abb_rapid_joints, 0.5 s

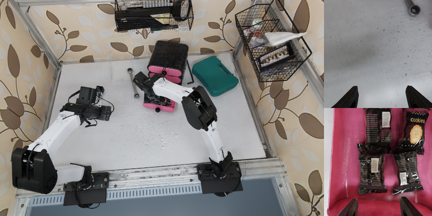R joints 41 124 100 -55 18 50, 380 -39 71, 34 -11 -93, -19 -98 5, 54. L joints -15 72 49 -39 0 0, 295 226 128, 46 -13 -88, -27 -96 0, 65. Camera -193 -37 969, 50 -3 -87, -8 -100 -1
T_ROB_R: MoveAbsJ [41.4,124.2,100.1,-55.3,18.3,50.0], vmax, fine, tool0;
T_ROB_R: g_MoveTo 54.0;
T_ROB_L: MoveAbsJ [-14.8,72.0,49.2,-38.5,0.1,0.1], vmax, fine, tool0;
T_ROB_L: g_MoveTo 64.5;

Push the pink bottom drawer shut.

T_ROB_R: MoveAbsJ [55.8,105.3,58.6,-22.9,51.1,61.9], vmax, fine, tool0;
T_ROB_R: g_MoveTo 43.3;
T_ROB_L: g_MoveTo 64.7;
